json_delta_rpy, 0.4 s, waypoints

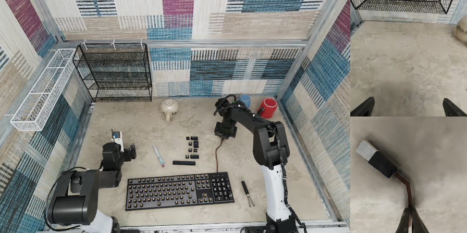R 439 -187 16, 1 1 -100, -36 -93 -2, 4. L 385 308 66, 87 1 -49, 2 -100 2, 92. Camera -117 55 899, 63 0 -78, -2 -100 -2

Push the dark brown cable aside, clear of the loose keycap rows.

{"right": {"position": {"x": -69.6, "y": -71.1, "z": 15.1}, "rotation": {"roll": -1.0, "pitch": 1.5, "yaw": -33.6}, "grip": 0.00}, "left": {"position": {"x": 0.1, "y": 0.0, "z": 0.1}}}
